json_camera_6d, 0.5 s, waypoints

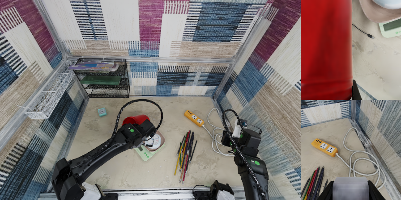R 428 183 707, 25 -22 94, 95 25 -20, 49. L -115 195 729, -30 12 95, 12 99 -9, 7. Camera 872, 2 -67 -74
{"right": {"position": [0.428, 0.183, 0.707], "rotation": [0.193, -0.943, -0.272, 0.948, 0.251, -0.196], "gripper": 0.049}, "left": {"position": [-0.115, 0.195, 0.729], "rotation": [0.946, -0.091, 0.313, 0.125, 0.988, -0.091], "gripper": 0.007}}

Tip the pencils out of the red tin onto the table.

{"right": {"position": [0.428, 0.183, 0.707], "rotation": [0.193, -0.943, -0.271, 0.948, 0.250, -0.196], "gripper": 0.008}, "left": {"position": [-0.240, 0.228, 0.715], "rotation": [0.682, 0.320, 0.657, -0.320, 0.939, -0.124], "gripper": 0.000}}
